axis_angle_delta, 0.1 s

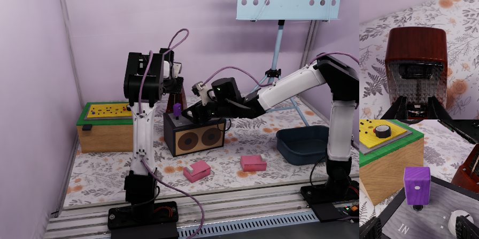R 300 114 189, 71 61 -36, 66 -76 1, 55. L 514 141 173, 70 -31 -64, -40 -92 0, 14. Camera -568 289 688, 84 -13 -52, -15 -99 1

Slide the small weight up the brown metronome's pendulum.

right position: 0.0 0.0 0.0; rotation: 0.91 -0.18 -0.36 0.1; gripper: 5.4
left position: 0.1 0.0 0.1; rotation: -0.35 -0.94 0.07 0.4; gripper: 1.1
